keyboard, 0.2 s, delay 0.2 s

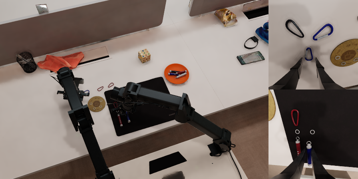R -37 1205 583, -11 99 6, 95 9 29, 12. L -321 1225 666, 2 100 0, 99 -2 -12, 34. Camera 1246, 0 86 52, 100 0 0

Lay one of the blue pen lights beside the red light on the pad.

R> d1 f9 x12 L> f4
